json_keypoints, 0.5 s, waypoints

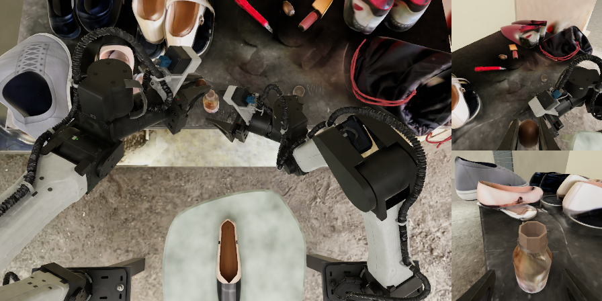R 393 14 521, 43 89 -18, 90 -43 -1, 70. L 365 41 702, 53 -75 -39, -81 -59 4, 20. Camera 110 4 1251, 24 -1 -97, -2 -100 1
{"right": {"points": [341.7, -92.3, 543.2, 352.3, 33.6, 521.9, 433.2, -5.5, 520.7]}, "left": {"points": [301.2, 131.6, 748.5, 348.7, 29.5, 702.4, 381.2, 53.3, 700.7]}}

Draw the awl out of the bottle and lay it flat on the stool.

{"right": {"points": [327.8, -134.6, 630.8, 339.5, -9.2, 606.5, 420.5, -49.5, 606.3]}, "left": {"points": [237.8, 134.5, 749.1, 289.9, 63.1, 666.7, 309.4, 84.5, 665.5]}}
